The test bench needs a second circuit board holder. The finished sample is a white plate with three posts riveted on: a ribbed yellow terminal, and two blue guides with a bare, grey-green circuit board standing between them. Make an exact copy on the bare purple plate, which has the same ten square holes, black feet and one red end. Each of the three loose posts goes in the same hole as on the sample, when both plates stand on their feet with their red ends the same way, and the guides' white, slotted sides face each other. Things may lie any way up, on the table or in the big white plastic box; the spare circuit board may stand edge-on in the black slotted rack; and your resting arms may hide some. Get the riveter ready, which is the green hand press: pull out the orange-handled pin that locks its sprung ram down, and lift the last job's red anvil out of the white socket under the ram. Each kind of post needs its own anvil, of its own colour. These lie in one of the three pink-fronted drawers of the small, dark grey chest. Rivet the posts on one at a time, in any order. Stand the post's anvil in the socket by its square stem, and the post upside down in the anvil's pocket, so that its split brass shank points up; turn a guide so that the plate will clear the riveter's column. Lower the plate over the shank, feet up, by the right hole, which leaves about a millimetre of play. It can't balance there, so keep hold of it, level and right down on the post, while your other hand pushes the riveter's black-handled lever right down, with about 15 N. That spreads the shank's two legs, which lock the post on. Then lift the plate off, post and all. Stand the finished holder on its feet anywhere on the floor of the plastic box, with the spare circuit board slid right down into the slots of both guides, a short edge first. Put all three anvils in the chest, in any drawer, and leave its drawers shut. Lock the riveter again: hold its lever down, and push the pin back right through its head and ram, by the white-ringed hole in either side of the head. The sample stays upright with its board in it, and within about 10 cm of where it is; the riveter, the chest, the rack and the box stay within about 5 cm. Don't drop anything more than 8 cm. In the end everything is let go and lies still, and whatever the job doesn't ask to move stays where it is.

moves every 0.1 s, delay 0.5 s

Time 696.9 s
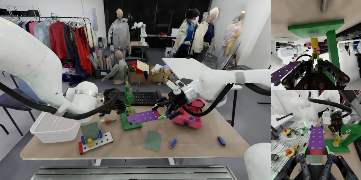C530 R528606371415547474471500596071e666543310 L496621401586544527471499596015e415513302

L501507502
L501506502
L500504502
L500503501
L500503501
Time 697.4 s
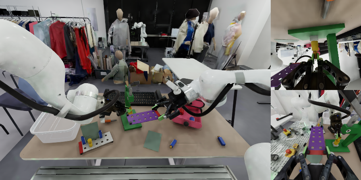C530 R528606371415547474471500596071e666543310 L496624401586544527471499596015e417514303

L500503501
L500503501
L500503501
L500503500
L500503500
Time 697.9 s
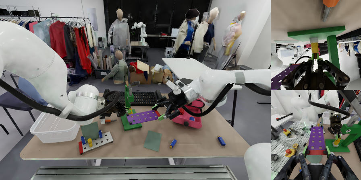C530 R528606371415547474471500596071e666543310 L496625401586543527471499596015e418515304

L500503500
L500503500500500501540
L500503500500500501540
L500503500500500501540
L500500500500500500540
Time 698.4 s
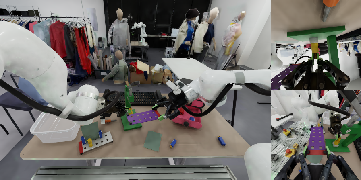C530 R528606371415547474471500596071e666543310 L496625401586543527471499596015e418515304

L500499501500500500540
L500499501500500500540
L500499500500500500533
L500500499500500500525
L500500499500500500516
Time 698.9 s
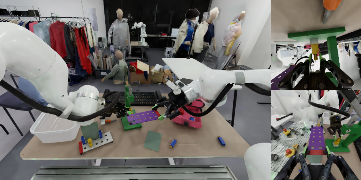C530 R528606371415547474471500596071e666543310 L496626401586544527471498596041e418515304

L500499500500500500508
hold
hold
hold
hold
